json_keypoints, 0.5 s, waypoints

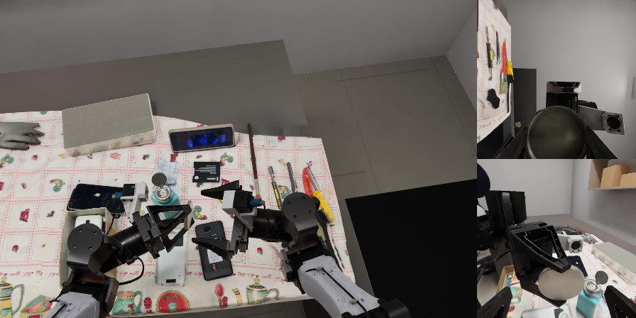R 269 -28 225, 29 96 0, 96 -29 0, 93. L 279 4 213, 33 -94 -2, 3 -2 100, 55. Camera -9 -51 958, 47 -8 -88, -16 -99 0
{"right": {"points": [235.0, -143.3, 225.8, 215.1, -12.1, 225.6, 323.8, -44.6, 225.2]}, "left": {"points": [239.9, 117.7, 215.7, 280.2, 3.7, 250.3, 278.2, 4.9, 175.3]}}

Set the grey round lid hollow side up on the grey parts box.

{"right": {"points": [190.7, -194.6, 238.7, 201.1, -62.8, 224.7, 298.4, -121.6, 210.9]}, "left": {"points": [283.6, 150.1, 227.3, 326.4, 33.1, 235.0, 327.2, 49.3, 167.9]}}
